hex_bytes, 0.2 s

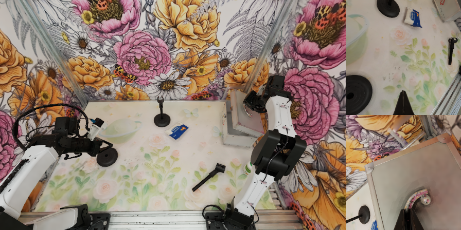R 393 565 570, -9 75 66, 76 48 -43, 11. L -285 605 335, 62 70 37, 76 -39 -52, 0. Camera 797, 0 76 65, 100 0 0

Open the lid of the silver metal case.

7FF7F37EE8327E4813FFF800800800800800800FFF
